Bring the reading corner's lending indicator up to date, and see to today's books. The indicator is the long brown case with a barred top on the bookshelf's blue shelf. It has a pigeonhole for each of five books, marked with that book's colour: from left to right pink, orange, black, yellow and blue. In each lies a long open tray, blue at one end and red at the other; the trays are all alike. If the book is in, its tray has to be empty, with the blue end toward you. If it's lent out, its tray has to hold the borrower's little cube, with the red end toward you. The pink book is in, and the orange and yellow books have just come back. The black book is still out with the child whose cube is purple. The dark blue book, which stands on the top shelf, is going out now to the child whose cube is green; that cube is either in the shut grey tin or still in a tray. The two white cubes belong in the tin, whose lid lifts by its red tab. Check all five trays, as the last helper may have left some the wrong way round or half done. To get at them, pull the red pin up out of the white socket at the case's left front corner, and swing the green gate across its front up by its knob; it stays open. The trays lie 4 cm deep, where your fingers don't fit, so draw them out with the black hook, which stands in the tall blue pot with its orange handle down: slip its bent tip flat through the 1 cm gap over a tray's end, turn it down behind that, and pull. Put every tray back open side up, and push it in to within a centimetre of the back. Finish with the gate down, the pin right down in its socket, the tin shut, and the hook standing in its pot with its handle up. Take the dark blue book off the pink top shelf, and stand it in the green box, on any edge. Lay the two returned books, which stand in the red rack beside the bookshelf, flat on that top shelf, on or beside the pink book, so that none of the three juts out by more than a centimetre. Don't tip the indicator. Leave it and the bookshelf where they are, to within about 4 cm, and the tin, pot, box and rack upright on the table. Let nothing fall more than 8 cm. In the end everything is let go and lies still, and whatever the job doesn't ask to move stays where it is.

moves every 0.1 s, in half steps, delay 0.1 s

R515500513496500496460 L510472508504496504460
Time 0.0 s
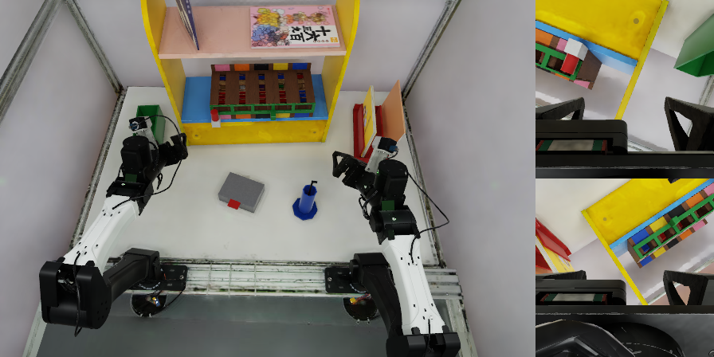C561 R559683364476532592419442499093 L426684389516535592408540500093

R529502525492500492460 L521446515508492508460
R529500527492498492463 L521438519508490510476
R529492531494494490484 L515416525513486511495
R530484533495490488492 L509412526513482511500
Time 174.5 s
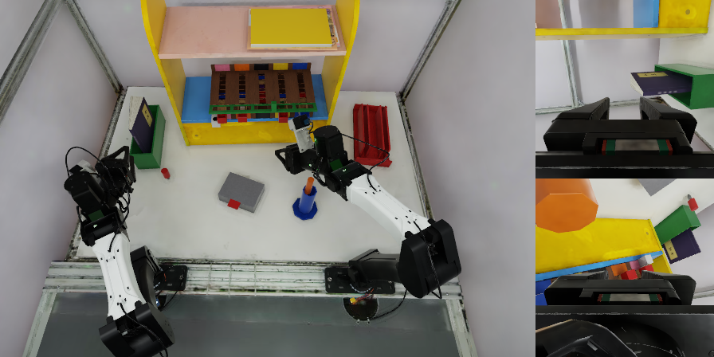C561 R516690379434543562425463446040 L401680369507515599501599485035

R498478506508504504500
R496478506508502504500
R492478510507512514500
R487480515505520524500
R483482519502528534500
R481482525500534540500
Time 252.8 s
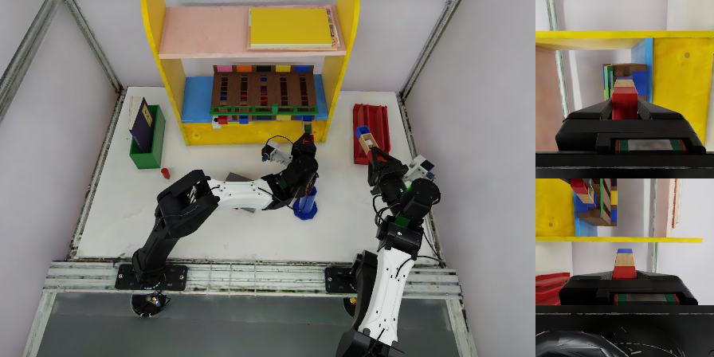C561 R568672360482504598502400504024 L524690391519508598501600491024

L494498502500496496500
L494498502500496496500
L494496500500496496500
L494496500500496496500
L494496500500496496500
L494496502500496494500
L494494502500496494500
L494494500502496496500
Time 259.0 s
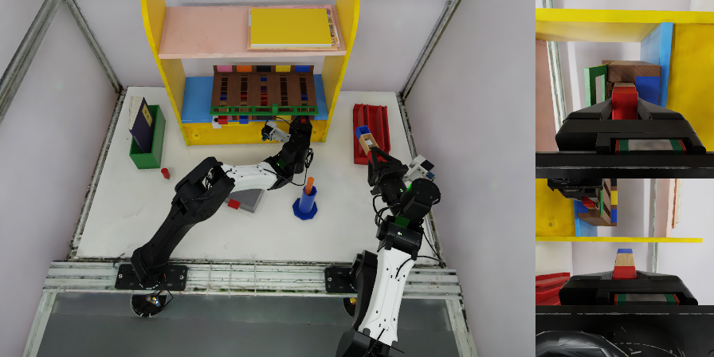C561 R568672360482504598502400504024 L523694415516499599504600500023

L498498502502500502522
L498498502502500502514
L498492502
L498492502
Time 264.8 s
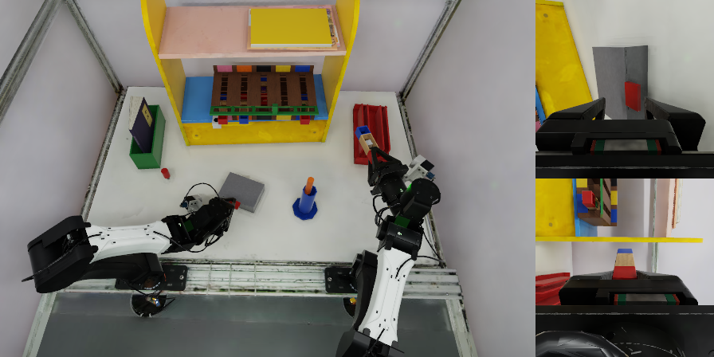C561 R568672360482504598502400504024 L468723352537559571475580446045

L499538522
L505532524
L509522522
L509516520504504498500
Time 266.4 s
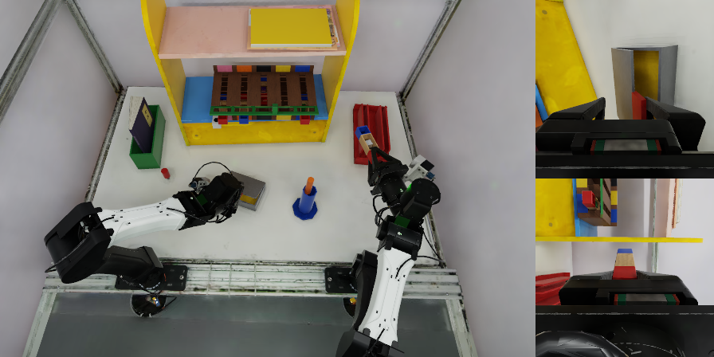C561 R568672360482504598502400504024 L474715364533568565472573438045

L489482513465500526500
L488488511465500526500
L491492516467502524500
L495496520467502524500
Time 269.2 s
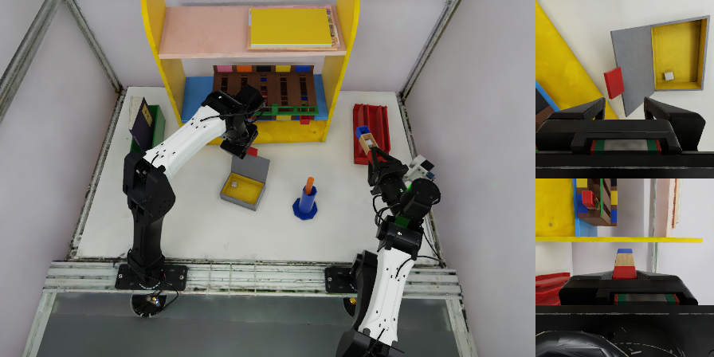C561 R568672360482504598502400504024 L477697388511596526451527417045

L451502480508544510500
L469494485508532506500
L475490487508528504500
L473492483506524504500
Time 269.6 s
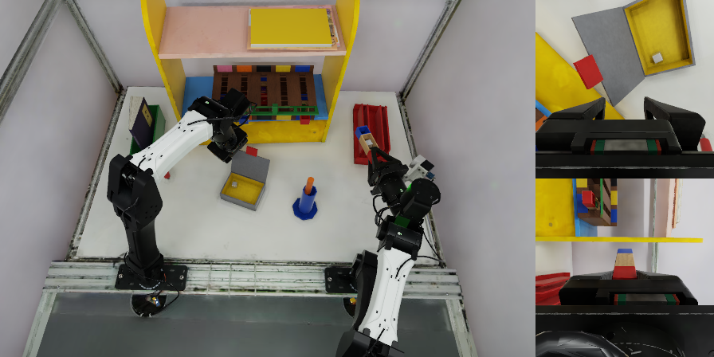C561 R568672360482504598502400504024 L470698388512596526436527428045

L469496481504522506500
L469496481504520506500
L471494481504520506500
L471496481502518506500
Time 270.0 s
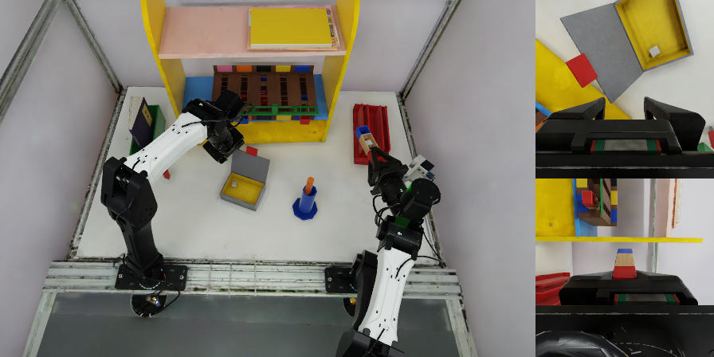C561 R568672360482504598502400504024 L468699387513595528429529435045

L471496481502516504500
L477496483502512504500
L483496481500508502500
L487494483500506502500
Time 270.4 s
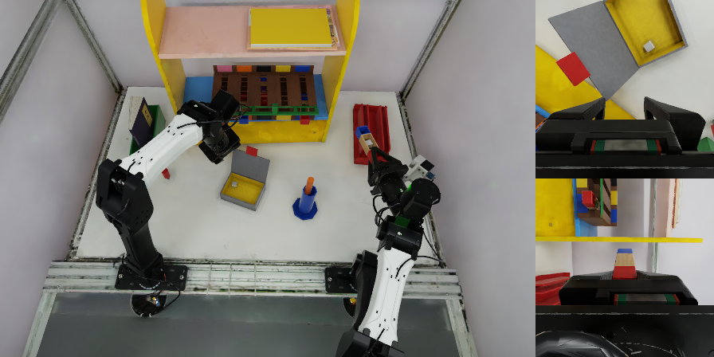C561 R568672360482504598502400504024 L466699387514595528425529440045

L487496483
L485496483
L485496483
L485494483
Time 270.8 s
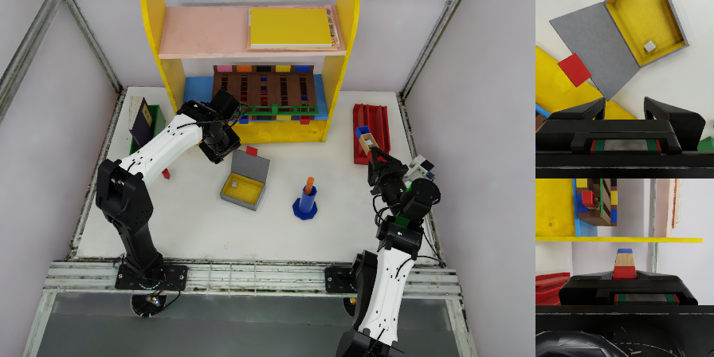C561 R568672360482504598502400504024 L466699387515595528424529442045

L485494483
L487494485
L489498486
L489500486
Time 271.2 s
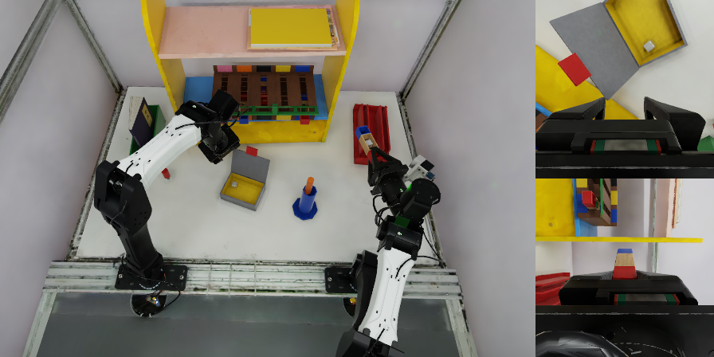C561 R568672360482504598502400504024 L466698387515595529424530442045

L489500486
L489500486
L489500486
L489500488
L492498492
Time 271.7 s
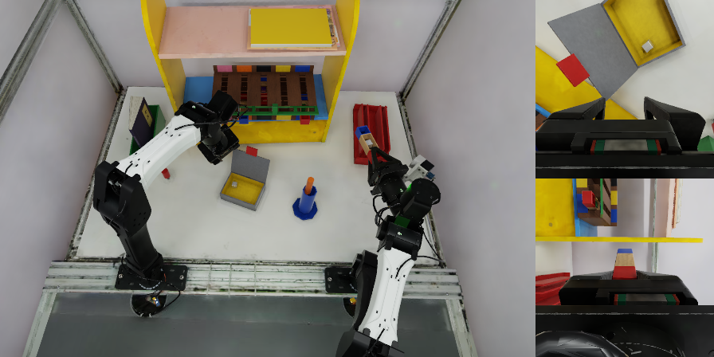C561 R568672360482504598502400504024 L466698387515595528424529442045

L494500494
L496502496
L496502496
L496502496
L496502496
L496502496
L496502498
L496502498
L496502498
L496502498
L496502498
R476508503496490502500 L496502498
R450518508492480502500 L496502498
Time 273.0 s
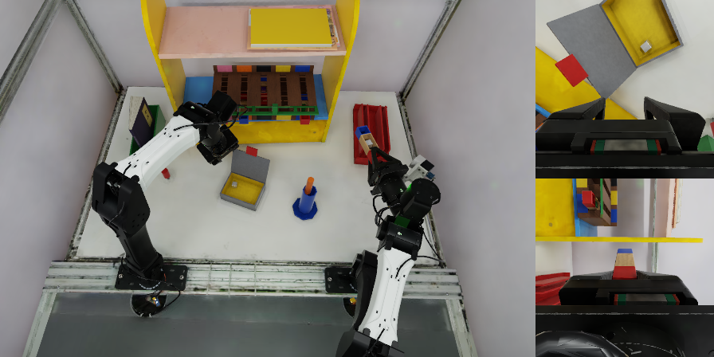C561 R568672360482504598502400504024 L465698386515595528424529442045

R426528511488472503500
R421534514484468501500
R443530513486478501500
R445528513486480499500
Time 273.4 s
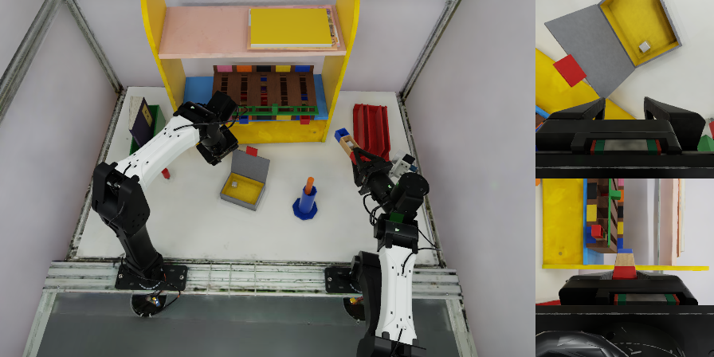C561 R556675361465509593502401510024 L465698386515595528424529442045

R434524511486478499500
R438518509490478498500
R436510509490478496500
R432500509494478496500
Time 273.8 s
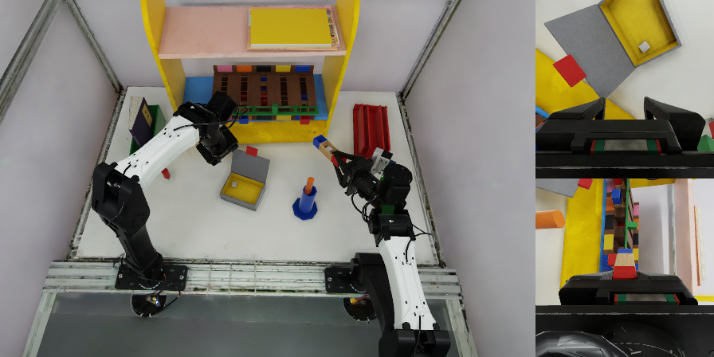C561 R546680362452517586500402520024 L465698386515595528424529442045

R430492509496478496500
R424490507496476496500
R424486509498478496500
R420480510500476498500
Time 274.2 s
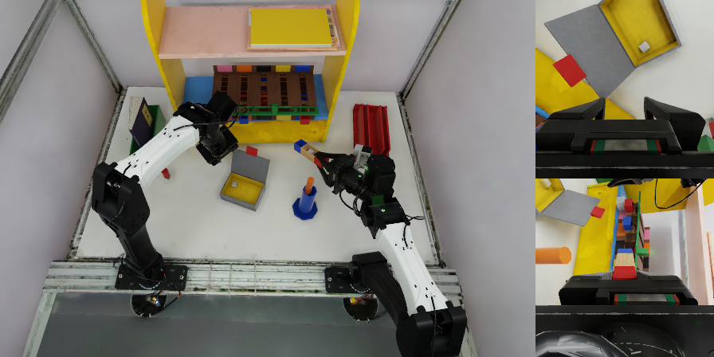C561 R534682363440524576495404527024 L465698386515595528424529442045

R418480508500478496500
R418482508502480496500
R414480504502480496500
R444478507504488498500
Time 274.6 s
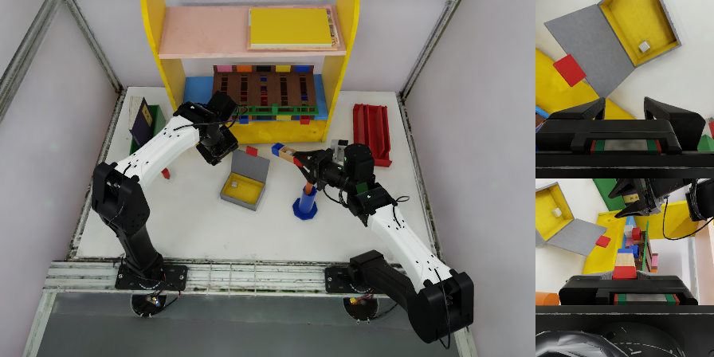C561 R520683363430530565487406530024 L465698386515595528424529442045

R448496506504492498500
R446512506506494496500
R428528503504492494500
R448518504504494496500
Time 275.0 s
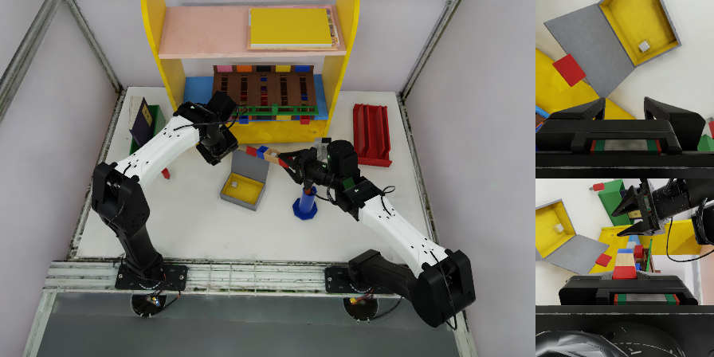C561 R511685363426533559482406530024 L465698386514595528424529442045

R460526508508500498500
R462534510510504498500
R452556506508502496500
R464552504504502496500
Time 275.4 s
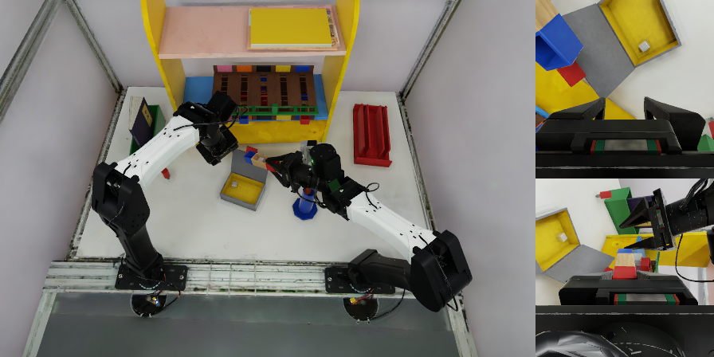C561 R503691363425535557478407528024 L465698386514595528424529442045

R472552505506506496500
R474550507510508498500
R466566504510508498500
R478554505508508498500
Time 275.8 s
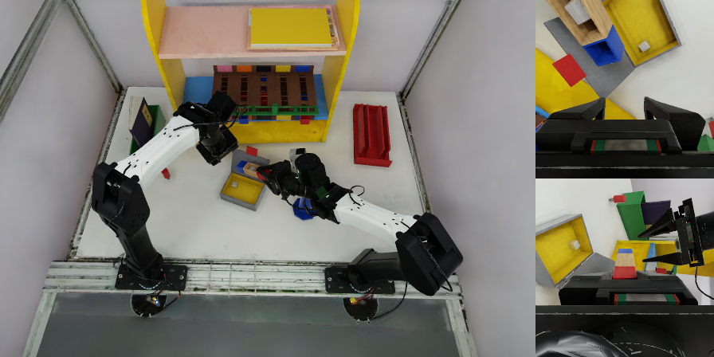C561 R497702362426538556474408528024 L465698386514595528424529442045

R482550507508510500500
R482544509510510504500
R480552507510508502500
R488558505506506502500
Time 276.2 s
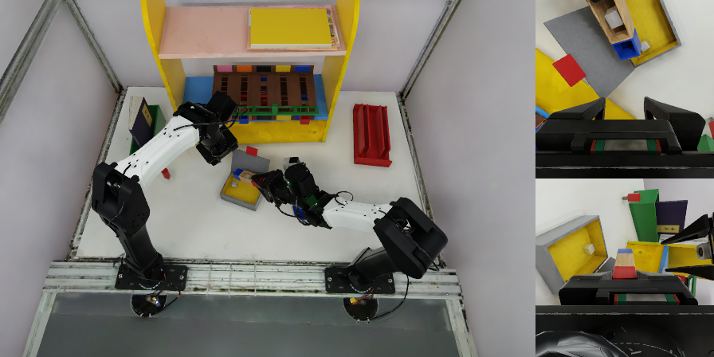C561 R494713362429539558472408527024 L465698386514595528424529442045

R494542506506506504500
R496528508508506506500
R496518504506504506500
R496516502504504506500
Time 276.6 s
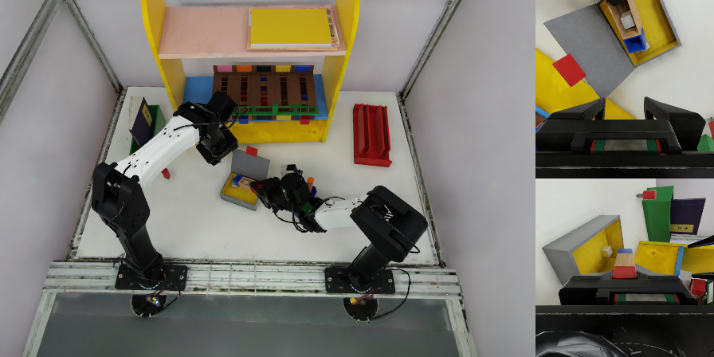C561 R493722362430539560471408526024 L465698386514595528424529442045

R498516502504502504500
R500520500
R502524498
R502520498
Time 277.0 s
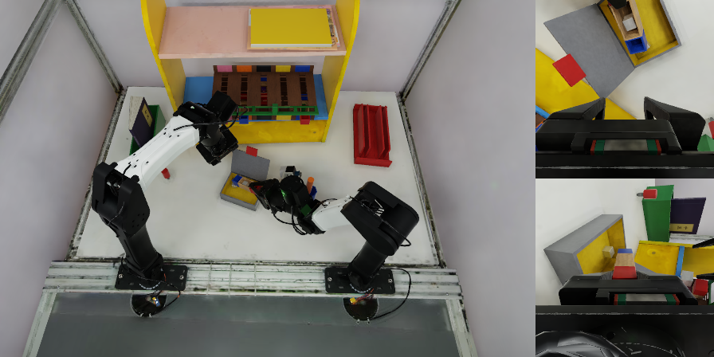C561 R492724363430537561472407525024 L465698386514595528424529442045

R502518498
R502518498
R502518498
R504518496533486474500
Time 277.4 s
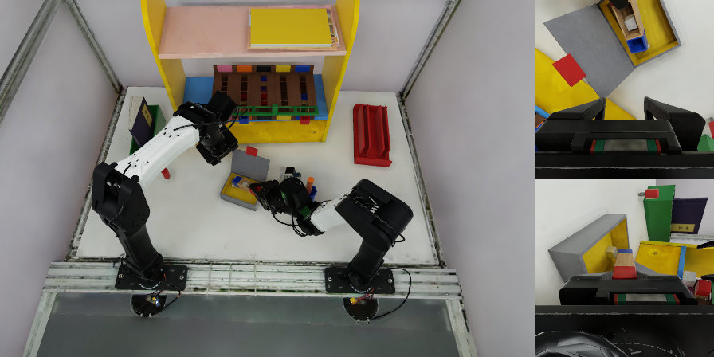C561 R492726363430537561473407524024 L465698386514595528424529442045

R504512496568468449500
R504508496595454428500
R502508496610446415500
R502510496616442409500
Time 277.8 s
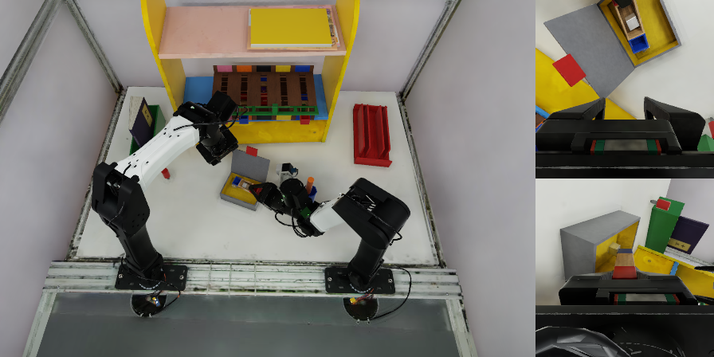C561 R493727364428534561452412492024 L465698386514595528424529442045

R502510496620440404500
R502510496622440404500
R502510496622440404500
R502510496622440404500
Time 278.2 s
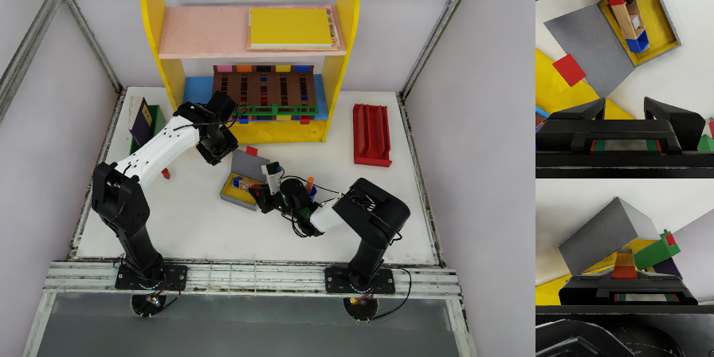C561 R494725366425531558434460437024 L465698386514595528424529442045

R502510496622440402500
R502510496622438402500
R502510494622438402500
R502510494622438404500
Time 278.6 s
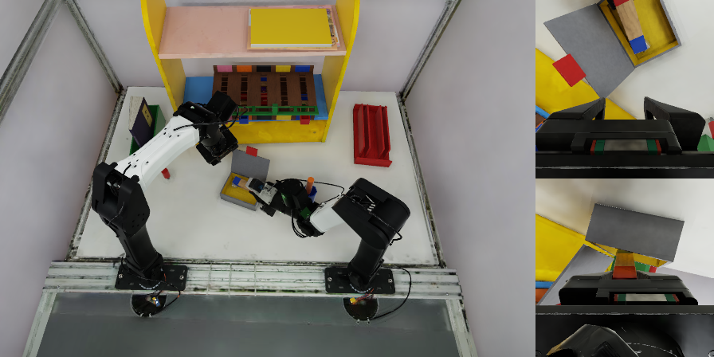C561 R494723368423532555450523417024 L465698386514595528424529442045

R502510494622438404500
R502510494587456430500
R502512494554474455500
R504514494525486477500
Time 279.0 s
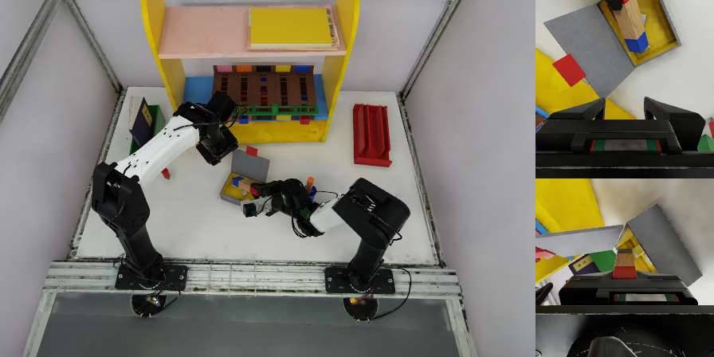C561 R492720367422535552498581441024 L465698386514595528424529442045

R502514494511494487500
R504516494504496492500
R504516494
R504516494
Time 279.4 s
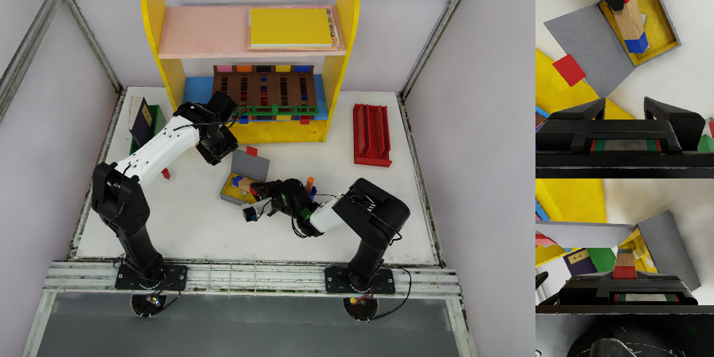C561 R492720367422536552505586449024 L465698386514595528424529442045

R504516494
R504516494
R504516494
R504514494
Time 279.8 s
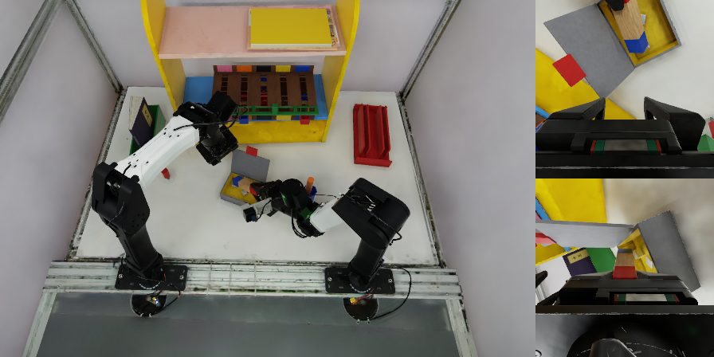C561 R492720367422536552506586449024 L465698386514595528424529442045

R504510496
R502504498
R500504498
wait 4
R500502498465518526500
R500502498432534553500
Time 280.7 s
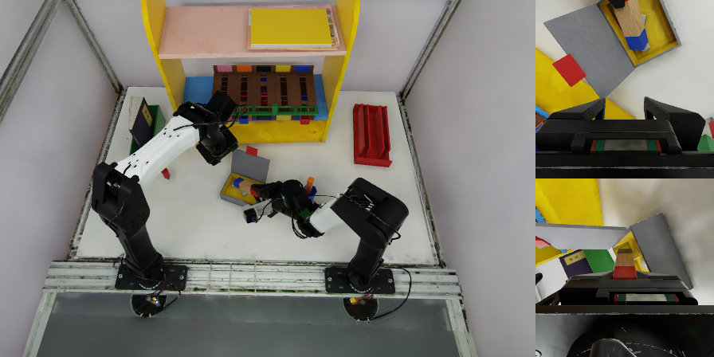C561 R492721367423537552507585448024 L465698386514595528424529442045

R500500500405548574500
R500500500390556585500
R500498500384560591500
R500496500380562594500
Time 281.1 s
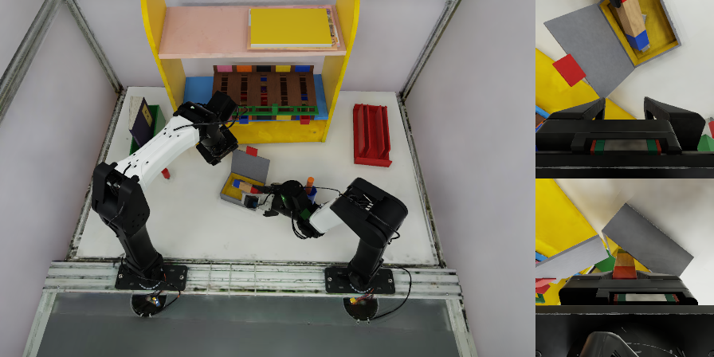C561 R494723367423535554469553421024 L465698386514595528424529442045

R500496500378562596500
R500496500378562596500
R498496500376562596500
R500496500376562596500
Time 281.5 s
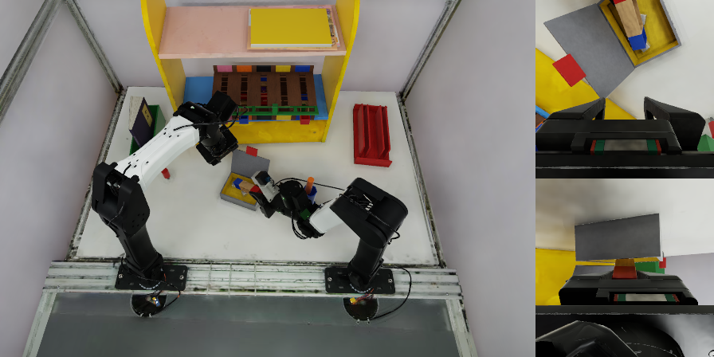C561 R495726366425533557436484425024 L465698386514595528424529442045

R500496502376564596500
R500496502378564596500
R500496502378564596500
R500496502378562596500
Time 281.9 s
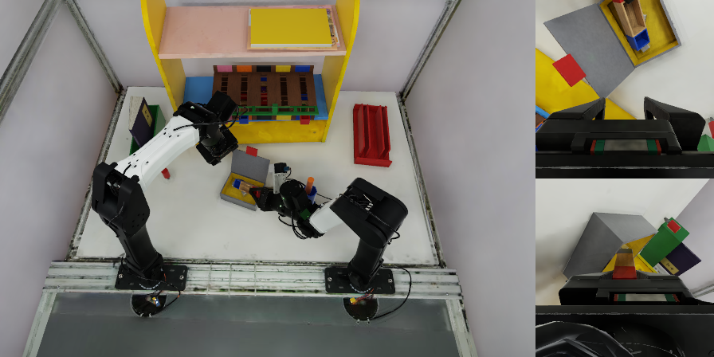C561 R494728364428534561442423474024 L465698386514595528424529442045

R504476502411544570500
R506458502446528545500
R512430499473514523500
R514408497487506513500
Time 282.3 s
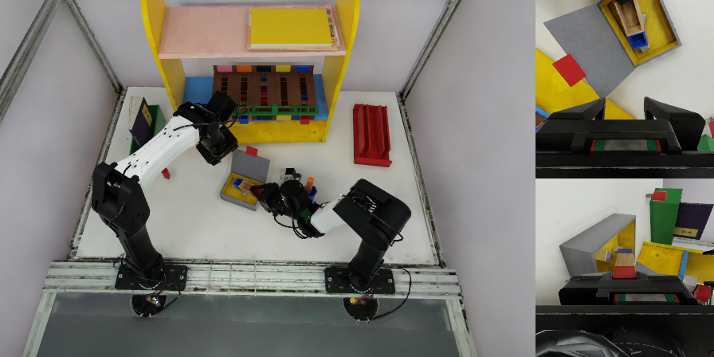C561 R493726362430537562469407520024 L465698386514595528424529442045

R514404495492502504500 L510498506504490496495
R514408495494500498500 L519496511506482492495
R514438493492498494500 L521496511506482490490
R518444489492498492500 L529494517507476488490
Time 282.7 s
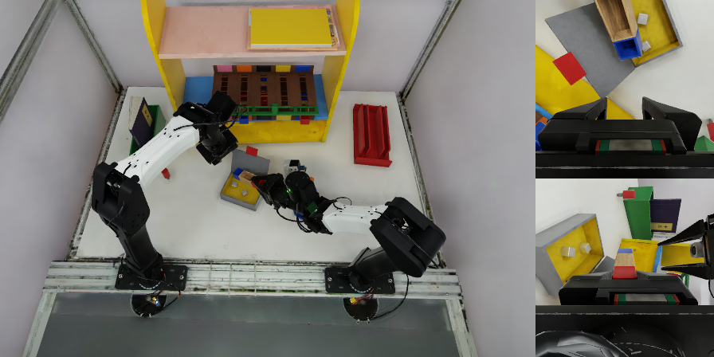C561 R494709361429532562475405521024 L465698386514595529426530439039

R521442487492498490500 L537494520509474486490
R521426485496498494500 L543494522511472485490
R538416490502504500500 L554494532511468483490
R556424491506512502500 L564494539511464483490
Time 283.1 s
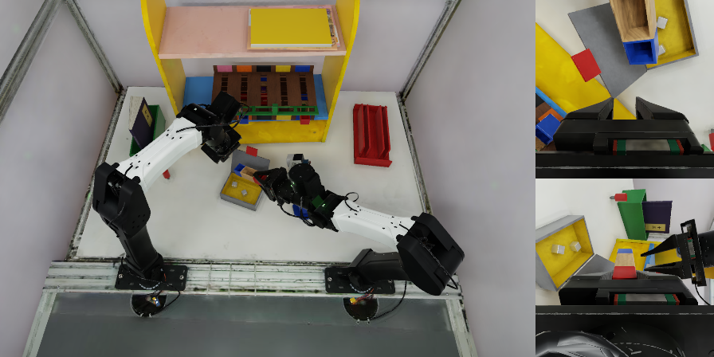C561 R496699359429534561474406523024 L468697387516593534435536433024

R556446493506512502500 L560496539509468484490
R566454495508518504500 L562498545511466483491
R578464500510526508500 L560500545511462483492
R574476501508526506500 L552500542509466486494
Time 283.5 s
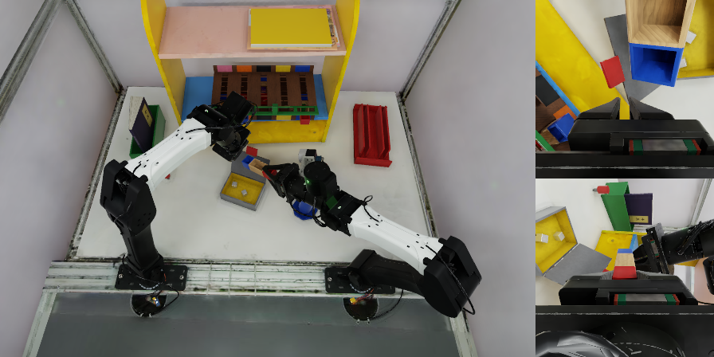C561 R502690357430529565479404519024 L474696390517590540446542427011

R576472500510528508500 L550502538509466484495
R578464502510528510500 L544506534509466484500
R574468503510526510500 L538506532509468486500
R574466503510526510500 L537506530509474488500
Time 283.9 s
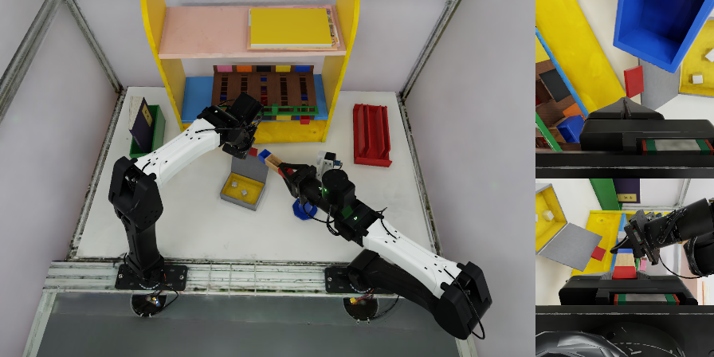C561 R514684357438519576488402514024 L480697393515587546462548421000

R568470501508524508500 L531504527508478490500
R564476499506524508500 L527504525508480492500
R554480500504520506500 L525502521506484492500
R546486500502518504500 L525504519506488494500
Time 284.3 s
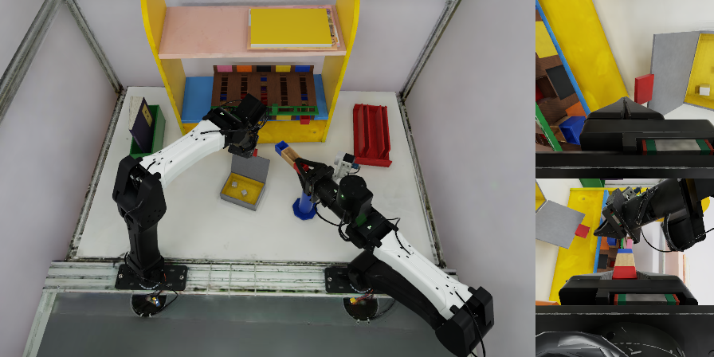C561 R522678356446510584496400509024 L482698394514586550472552419000

R540490500502516502500 L523504517504492496500
R536492500502514502500 L523506515504494496500
R534492498502512502500 L521506513504496496500
R532492501502510502500 L521506513504496498500
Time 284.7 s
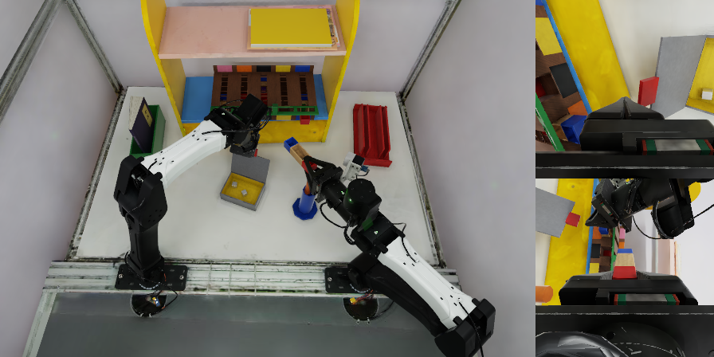C561 R526676356451506587499400506024 L483697395513585551475553419000

R528494499502510502500 L521508511
R526494497502508502500 L518510509
R524494497502508502500 L519510511502496498500
R522494497500508500500 L519510511
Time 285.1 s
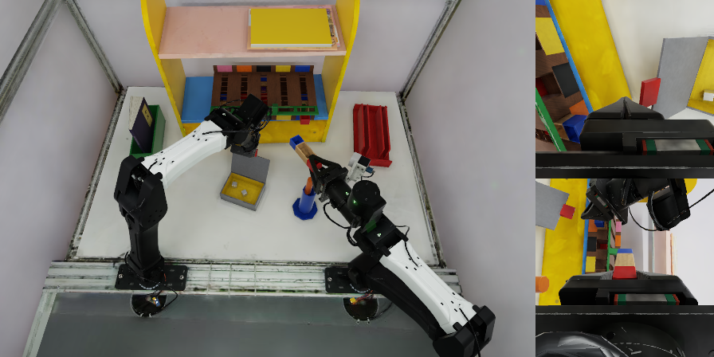C561 R529674356454503589501400504024 L483697395513584552476554419000

R516498499 L519510511
R512500497 L518510509
R512496497 L518510509
R510494498 L518510509
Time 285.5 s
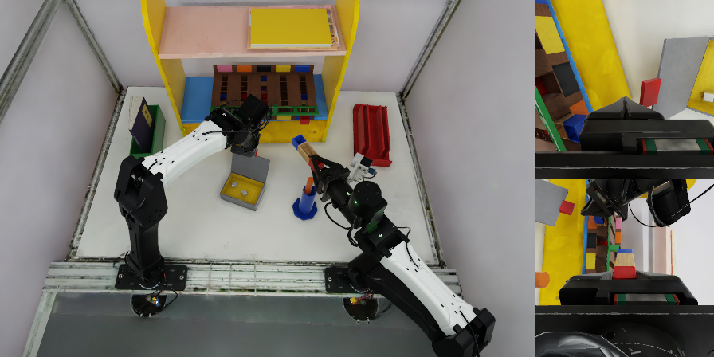C561 R531674356456504590501400505024 L483697395513584552477554419000

R510494498 L518510509
R510492498 L518510509
R510494498 L516508509
R510494498 L510502508
